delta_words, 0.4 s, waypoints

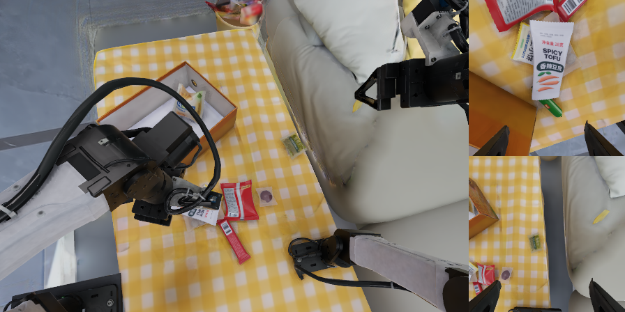R 295 304 242, -11 88 46, 98 3 18, 92. L -90 493 85, 10 99 0, -20 2 -98, 74. Camera 612, 9 93 35, 100 -9 0

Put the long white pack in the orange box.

R right 0 L right 16 down 40 near 10 tipaway 3 cw 5 tipright 2 close 1
